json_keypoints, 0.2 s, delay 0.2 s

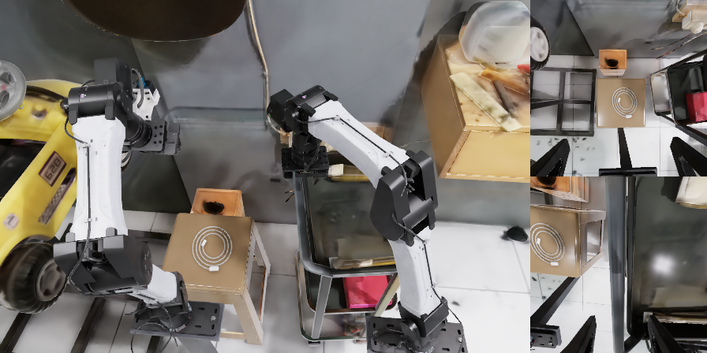R 296 -8 169, 4 2 -100, 13 -99 -2, 50. L 273 312 300, 46 -1 -89, 1 -100 2, 95. Camera -247 -16 887, 60 11 -79, 10 -99 -6
{"right": {"points": [291.7, -10.6, 288.7, 291.8, 27.0, 169.5, 301.0, -42.5, 168.2]}, "left": {"points": [217.7, 313.3, 407.1, 273.3, 254.8, 301.4, 272.1, 369.3, 299.5]}}

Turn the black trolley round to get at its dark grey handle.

{"right": {"points": [294.1, -3.6, 266.0, 289.6, 32.1, 146.3, 298.8, -37.5, 145.8]}}
